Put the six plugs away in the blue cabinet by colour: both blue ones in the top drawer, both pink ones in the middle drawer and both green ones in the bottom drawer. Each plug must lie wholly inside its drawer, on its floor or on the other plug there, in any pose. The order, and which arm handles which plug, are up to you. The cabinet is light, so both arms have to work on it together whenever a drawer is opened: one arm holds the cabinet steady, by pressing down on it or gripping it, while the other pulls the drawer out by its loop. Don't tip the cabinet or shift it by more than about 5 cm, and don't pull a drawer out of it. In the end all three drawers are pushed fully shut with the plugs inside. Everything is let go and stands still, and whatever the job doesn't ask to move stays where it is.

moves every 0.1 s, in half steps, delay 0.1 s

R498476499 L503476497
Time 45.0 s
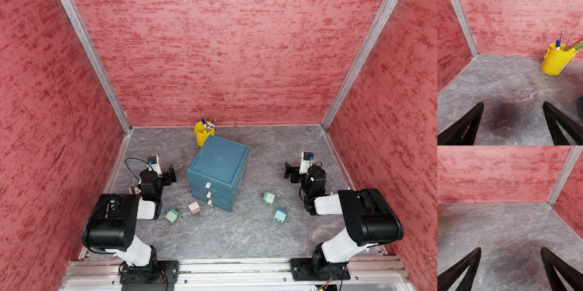C550 R590696387501531595600499499090 L437696383491530595599495510090

R496450499 L504450493
R470412496494492500500 L526424461496504501493
R443380498492484500500 L546410436492508502493
R423394493485480500495 L556434421487510504487
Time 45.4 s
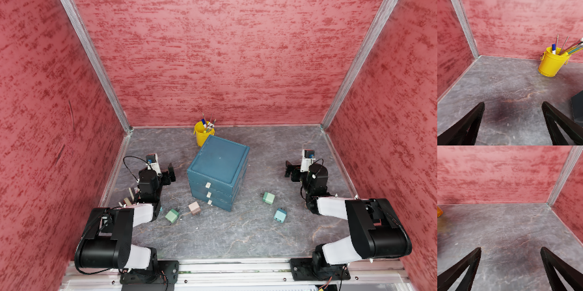C550 R588688386499531595600499501090 L439688379493529596600495509086

R422436483474478497495 L549474419478508504491
R427480478463480496500 L540508422471506507495
R450502479467486495500 L523522443473502506500
R448484480474486495500 L525508443478502504491
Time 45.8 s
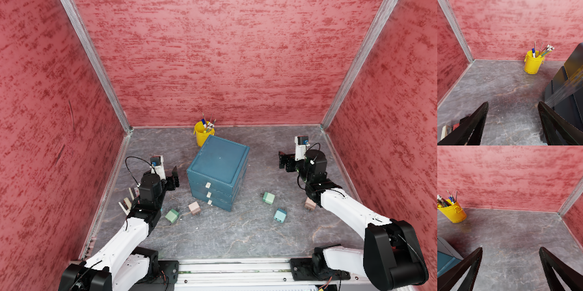C550 R575674386488537592599499513086 L449679367501531595600497500075

R442466480478484496500 L531494441485504505491
R428446482480480497500 L544480431488508503495
R444450485487484498500 L528478448492504502500
R445460483484484496492 L525484449490502503491
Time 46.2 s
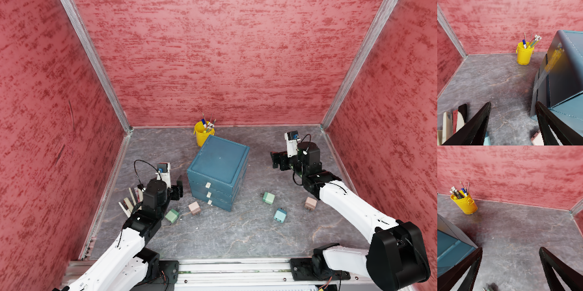C550 R565669384481547586597499523086 L457678357507537593600499493067

R441470482479484494492 L528490446490504503491
R424460483477480494500 L543488435490508503495
R442466488484484494500 L528486448492504502500
R445472483482486495495 L523480451496502501492
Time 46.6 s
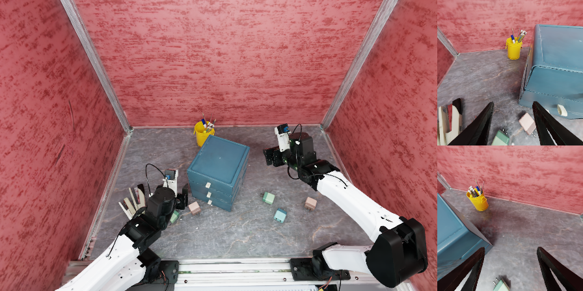C550 R554663382474554580595499532079 L465677348515541590599500483059

R442476481479484492495 L525480451498504501492
R424464483479480492500 L541484440497510503500
R441468484484484494500 L526482455
R444474479481484493494 L524478462500502500493
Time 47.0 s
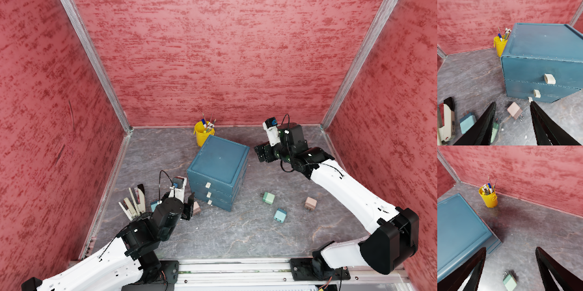C550 R544657381469561573591498541075 L474675338524543587596500473051

R439478478478482490494 L530480462500504500493
R423470479478478490500 L547478453500512500500
R439478478483482492500 L535480465501508498500
R443496475480480489486 L522480496503500497500
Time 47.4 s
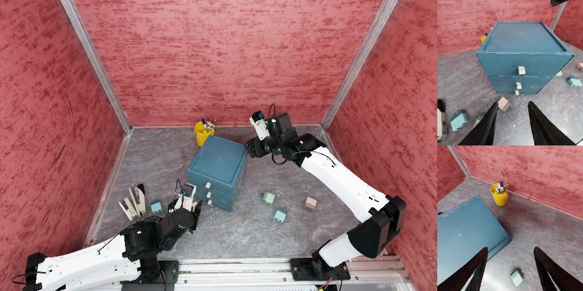C550 R533652380464568565587499549069 L482674330533545583593501463045

R445508475480480487487 L515480516503498497500
R436506481482478489493 L522478525505500494500
R442510480484480488500 L530472523506504492500
R463506482487486491500 L529468514505506490500
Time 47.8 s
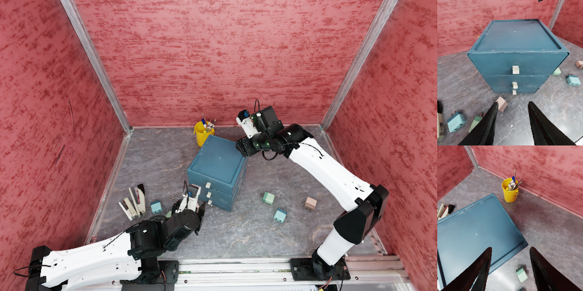C550 R523653378462574555582499557057 L484675331532546583593502463045

R477510484492490494500 L523470508506506492500
R486516487494492495500 L516472506504504493500
R487518491497492497500 L510472505504502493500
R485522492497494497500 L508474506504502493500
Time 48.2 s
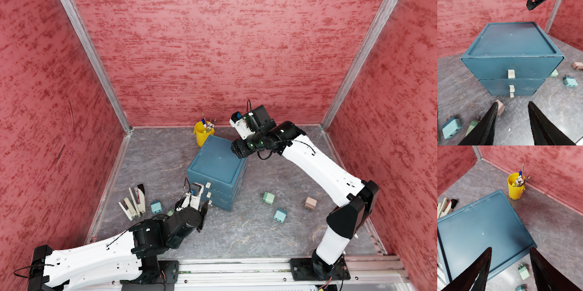C550 R520654376462578550580499561057 L487675332534545582592502461045

R484526494495494497500 L507474504504502493500
R482524497498494499500 L507478502503502495500
R481524499498494499500 L504486501
R484522501498494499500 L502494501
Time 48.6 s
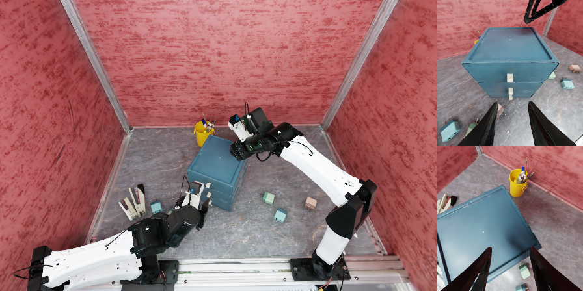C550 R519657375463579548579500562057 L488672333536543583592500460045

R484512501
R486508502
R486504502
R488504501
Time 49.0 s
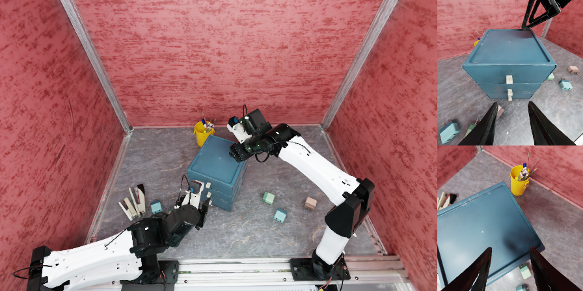C550 R518659375463580547578500562057 L488671333536543583592500460045

R488504501
R490502501
R492502500
R496500501
hold
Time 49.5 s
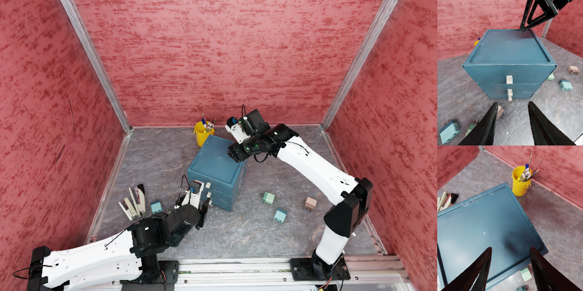C550 R517659375462580546577500564057 L488671333536543583592500460045

hold
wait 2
R497508503 L501512512496498501500
R493518506 L503522526492496502500
R490528507 L512530549491496505495
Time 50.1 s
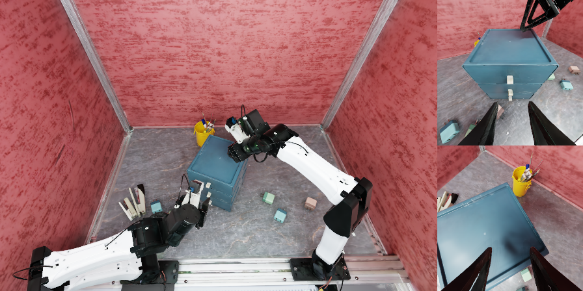C550 R517659375461580547577500564057 L487672334535544583592500461045

R488532508 L521528556490500503495
R489524505 L525516543494504500500
R493520504 L531496535499508496500
R497520503 L532478532504510493500
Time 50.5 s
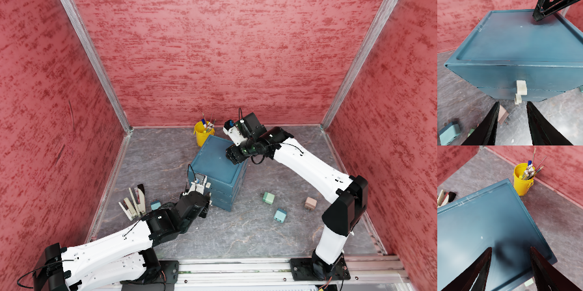C550 R515664376462580546577500564057 L488680342528552581594503466040

R501514502 L528476525504508493500
R502514499 L519482515504504493500
R507522494 L516486504503506495500
R509530489494500495500 L511486501503504495500
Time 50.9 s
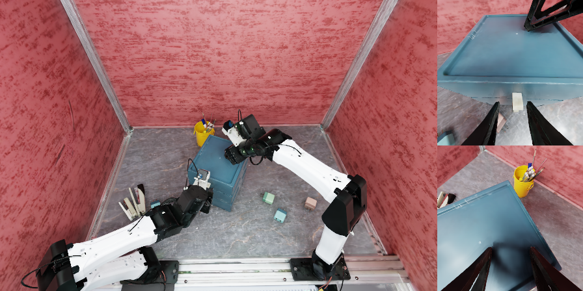C550 R514665378460578548576499564057 L490678346531551580593501463040

R514536483491502492500 L509488502
R515538481489502491500 L507488502
R519542478486502489500 L505488503
R520548475484502488500 L502492501
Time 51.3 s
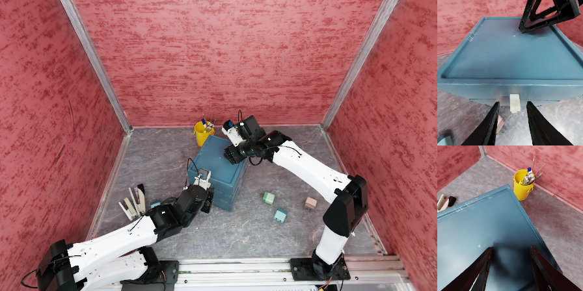C550 R513665379459576550576499565057 L491678346533551580593500462040

R521554473483502486500
R523560472483502486500
R525562472481502485500
R525562472481502485500
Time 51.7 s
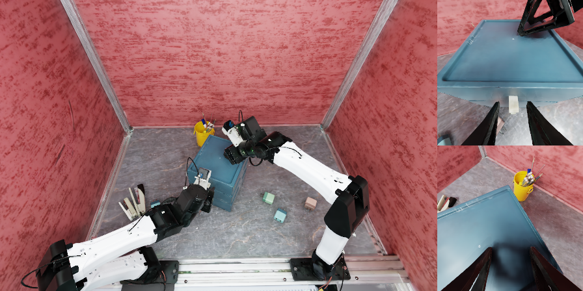C550 R513665379458575551576499565057 L492677346533550580592500462040

R525562472478502483500
R524562470478502483500
R524564470478502483500
R525562472478502483500
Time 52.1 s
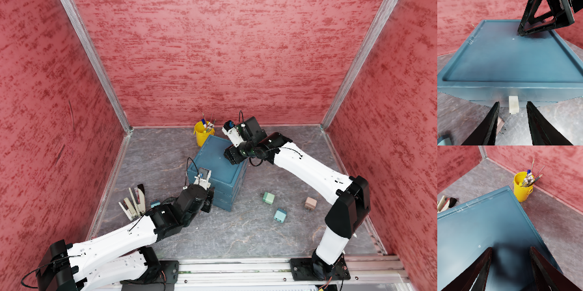C550 R513665379457575551576499565057 L492677346533550580592500462040

R525562472478502483500
R524562470478502481500
R524562470478502481500
R525562472478502481500
R525562472478502481500
R524562470478502481500 L500502500500500500460
R524562470478502481500 L500502500500500500460
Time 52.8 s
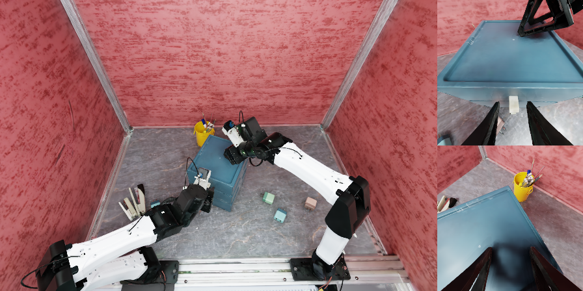C550 R513665379457575551576499565057 L492677346533550580592500462029

R525562472478502481500 L500502500501500502482
R525562472478502481500 L500502500501498502487
R525562472478502483500 L500502500501498502487
R525562472478502483500 L500502500501498502487
R525562472478502483500 L493500490
R525562472478502481500 L487496479
R525562472478502481500 L479496458
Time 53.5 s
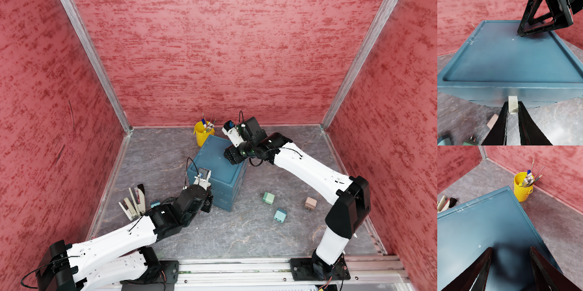C550 R513665379457575551576499565057 L492677345533550580592500462013

R525562472478502481500 L472494441
R525562472478502483500 L466496429
R525562472478502481500 L465496425
R525562472478502481500 L466496427
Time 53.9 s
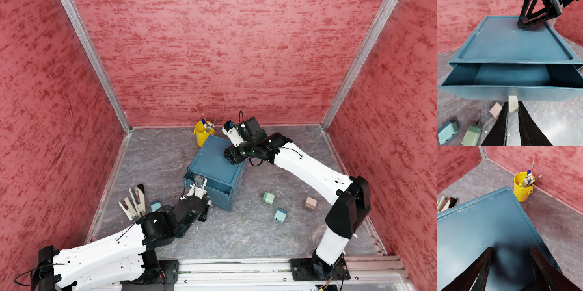C550 R513665379457575551576499565057 L488677336532551580593500462013

R525562472478502481500 L470498434
R525562472478502481500 L479498456
R525562472478502483500 L483498463
R525562472478502483500 L486498467
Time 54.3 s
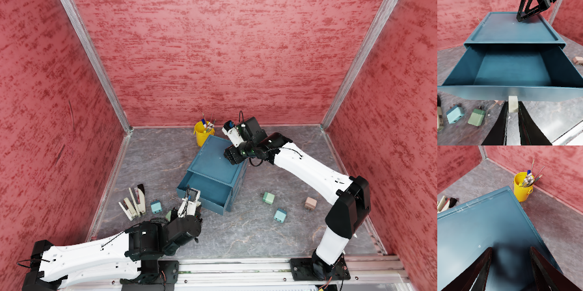C550 R513665379457575551576499565057 L483677326532550580593500462013

R525562472478502481500 L487496470
R525562472478502481500 L488496472
R525562472478502481500 L489496476
R525562472478502481500 L489498476
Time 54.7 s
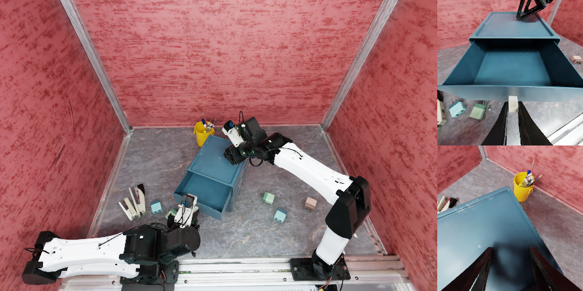C550 R513665379457574551576499565057 L481677322532549581593500463013

R525562472478502481500 L491498484
R525562472478502481500 L491498484
R523558472478502483500 L491498484
R523558472478502483500 L491498484
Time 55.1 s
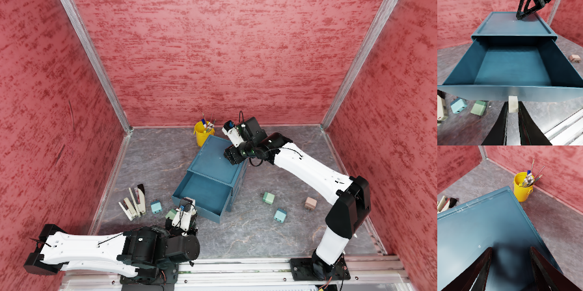C550 R513665379457574551576499565057 L480677319533549581593500463013

R521558473478502483500 L492500486
R523558472478502483500 L494500487
R523558472480502483500 L495500489
R523558472480502483500 L496500493
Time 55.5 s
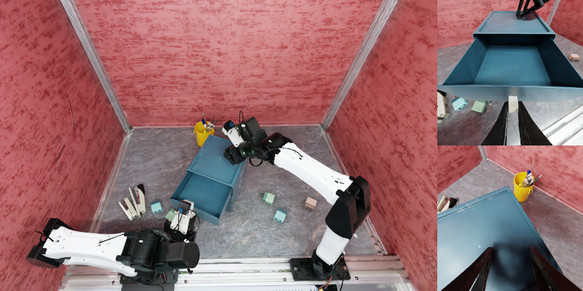C550 R513665379457574551576499565057 L480677317533549581593500463013

R523558472478502483500 L497500497
R521558473478500483500
R521558473478500483500
R523560472478502483500
R523558472478502483500
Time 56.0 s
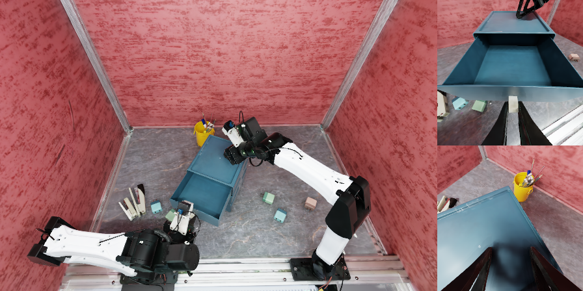C550 R513665379457574551576499565057 L479677317533549581593500463013

R523558472478502483500
R523558472478502483500
R523558472480502483500
R523558472480502483500 L499500498498500501527
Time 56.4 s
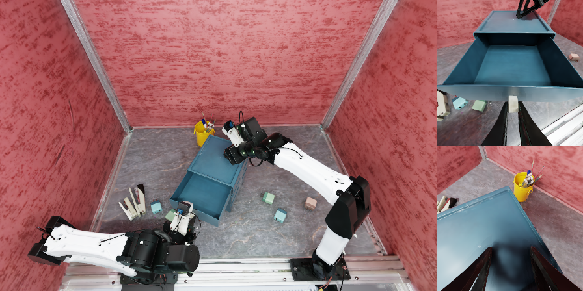C550 R513665379457574551576499565057 L479677317533549581593500463013

R523558472478502483500 L500500500498500501527
R521558473478500483500 L500500500498502501522
R521558473478500483500 L496506501
R523558472478502483500 L496506499
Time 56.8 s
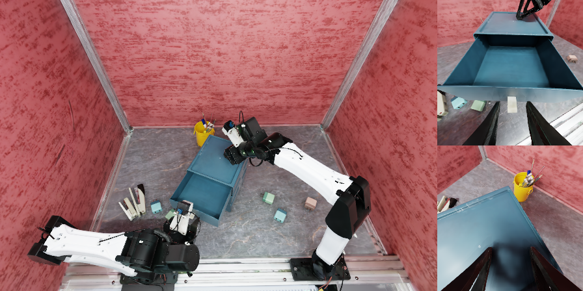C550 R513665379457574551576499565057 L480676316533549581593498463039

R523558472478502483500 L498506499
R523558472478502483500 L498506501
R520530477481502485500 L492498494499500504500
R517498480484502488500 L489490484497498505500
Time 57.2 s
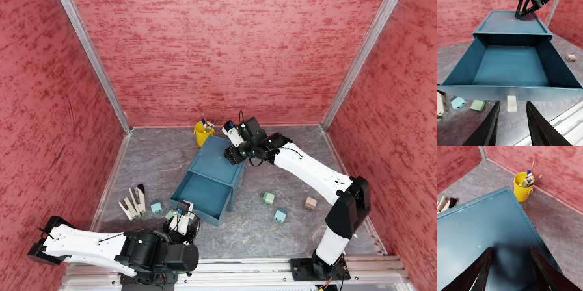C550 R513665379457574551576499565057 L480676316534549580593498462039

R516470483487502491500 L483480478495496504500
R516468483490502493500 L485478484496494501500
R532452466493516496500 L472464496487484504500
R546430451498530501500 L463452502475476507500
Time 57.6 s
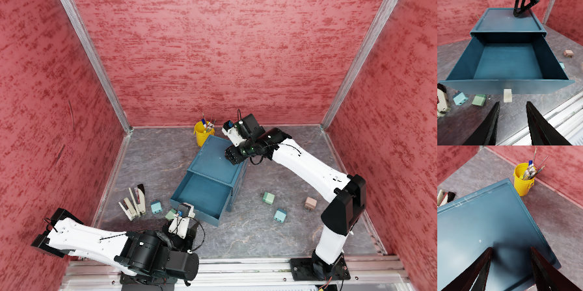C550 R515665376462581546576500564057 L479674313534553578592499461039

R560436434499544504500 L453442512467472508500
R574442426502552506500 L441450519461472509500
R566448447506544507500 L446478514470482511500
R563462459507544508500 L442486517472488512505
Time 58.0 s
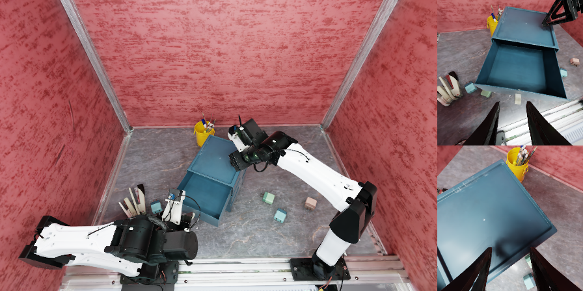C550 R521663366472584546585500553057 L473663316522564574597492478039

R558478464507546508500 L442488521472490510505
R554486463506544507500 L443482527473486508500
R552482464509544508505 L447480526476492503500
R555494461508546506505 L456484528475498499500
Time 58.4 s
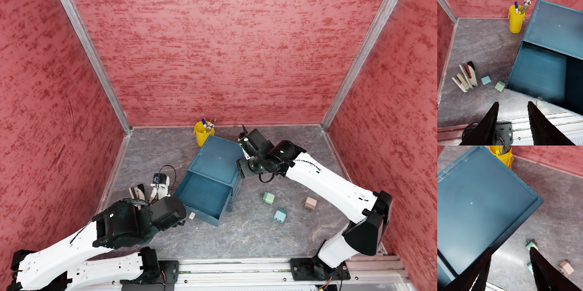C550 R528665359481585549593500537057 L462660322509574567600494494043

R554496465509544508500 L455486532476496497500
R556496463511548509500 L462492534477496492508
R558498462512552511500 L467506537474498491508
R548492471514546511500 L482512532479504492505
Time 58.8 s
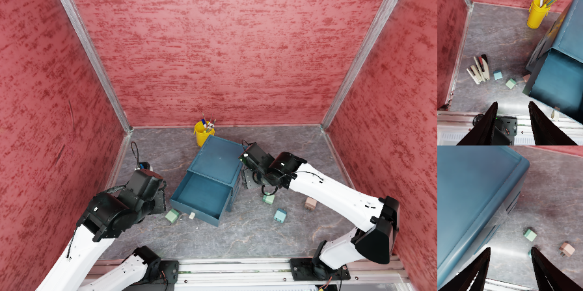C550 R534671351492587549598498520060 L449659326499582557599494511049

R547496474513546509505 L483528528482500489505
R547502474513548509505 L484538523486498487505
R545502474513544509500 L481540522488492489500
R545502474511544509500 L481558520487490491505
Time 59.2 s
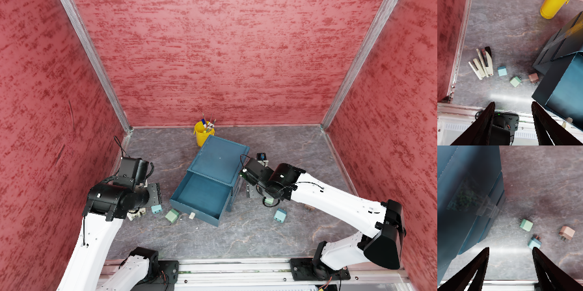C550 R540678344502587549600496502065 L443665329497589546598493520055

R541500477514544511500 L485570521487490491505
R541504476513546509500 L481580520487486491500
R533494486513536509500 L485554519494488493500
R533496486513536509500 L491552528499490496500
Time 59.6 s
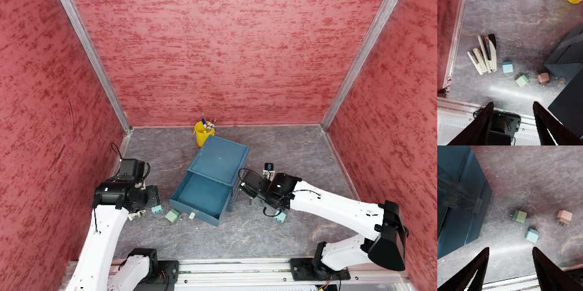C550 R545684338511588547599495485065 L439676330496594535596494528060

R535502485513538509500 L493560533502490499500
R539514476512540507500 L489576534500486500500
R531500485512532507500 L490556530502486499500
R531502487512532507506 L492554538507486502500
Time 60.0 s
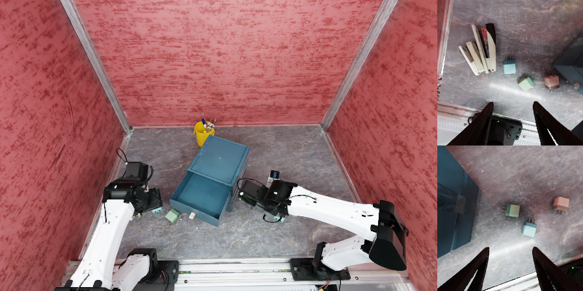C550 R548689334518588545596495471065 L438688332495596529595495531060

R533506486512536507506 L492556544510486507500
R539520478512538505500 L493576546507484510500
R530506487512530505500 L494554537507488508500
R529514492512530507500 L494540537510488507500
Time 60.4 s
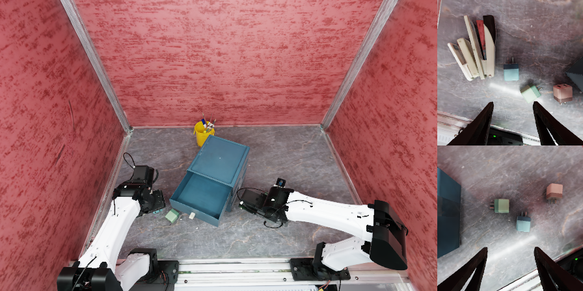C550 R553695330524588541590495458070 L437699335492596527593498536060

R528520496510530507500 L492526538512490507500
R532530495510530505500 L494534531510490505500
R522524498510526507500 L495534524506492505500
R509510503511520509500 L495522520506492505500
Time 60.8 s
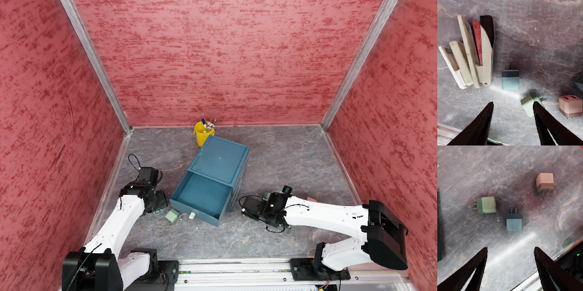C550 R558701327530587538585494447070 L437704339489595529593500538060

R505506511511514509500 L497510518507494504500
R505506515509510508500 L498504513505494503500
R506508515508508506500 L496504507504494501500
R505506517508508506500 L497504503502494501500
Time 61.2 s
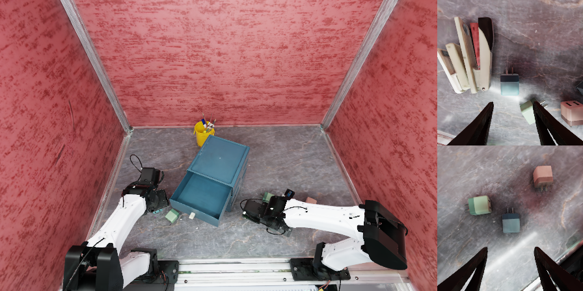C550 R559705326531587538582496443070 L437706341487594531592500539060

R505504517508508506500 L497504503
R505502517508508506500 L496504501
R505502517506506505500
R505500515506506505500
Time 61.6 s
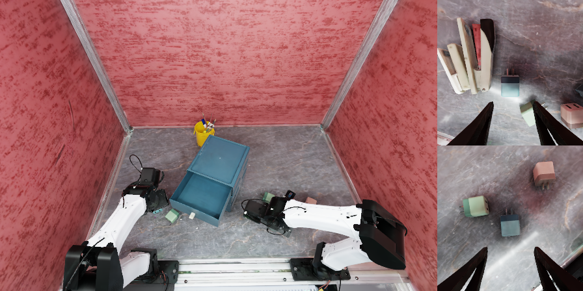C550 R560708327531587538581497441070 L436706341486594532591500541060

R504496513506504505500
R501492510505502503500
R501488510505502503500
R501486510505502503500
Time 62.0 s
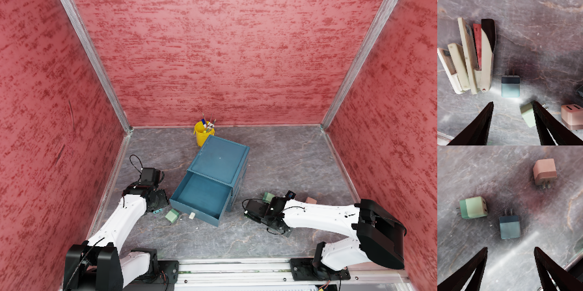C550 R561709327531587537580497440070 L436706341486594532591500541060

R501486510505502503500
R501486510505502503500
R501486510505502503500
R498488509505502503500
R498488507505500503500
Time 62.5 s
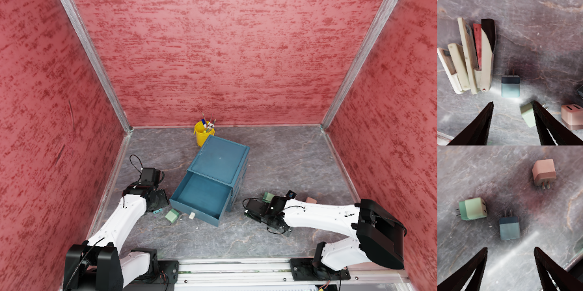C550 R561709328532587537579497439070 L436706341486594531591500541060

R496488507
R498490507
R497494505
R501496504
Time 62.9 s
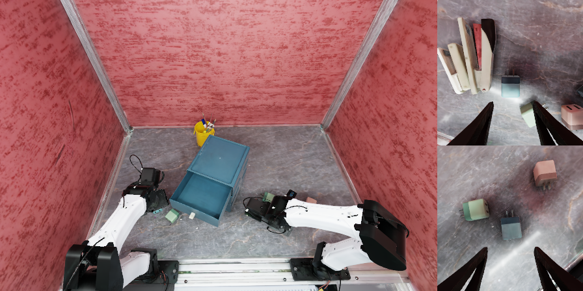C550 R561708328530587538579499439070 L436706341486594531591500541060

hold
hold
hold
hold
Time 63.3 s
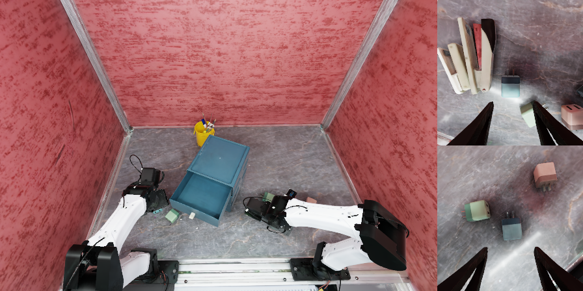C550 R561708329530587539579500439070 L436706341486594531591500541060

hold
R507510504500494500500 L499516504
R514520511500488500500 L498532507
R520538517500484500500 L496546514500502500500
R520550519499484498500 L494542521
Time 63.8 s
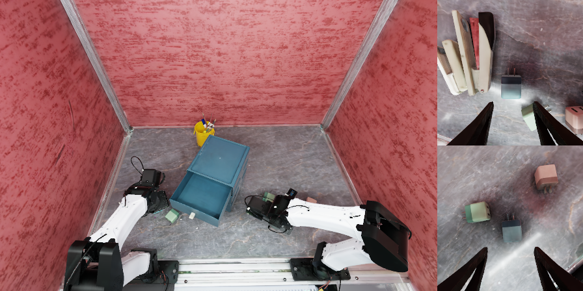C550 R562708330530587540581500441070 L436710340486595529591501541060

R513550521500486500500 L494532529508502500500
R504544522502488501500 L494524531510502499500
R499536519503490503500 L493514527510502499500
R498534515502492501500 L495512524508502498500
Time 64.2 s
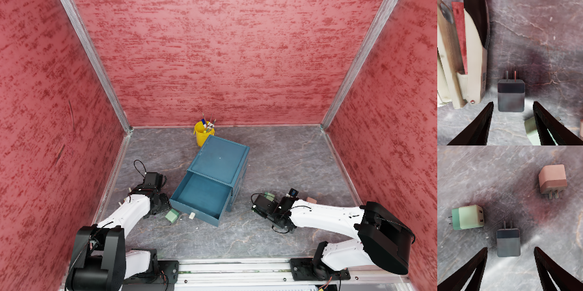C550 R566714332528587541583499445070 L436717342485595528592502540060

R499532511 L496508522508502498500
R503532510 L497510518
R504532507 L498512515
R506532507 L498512515
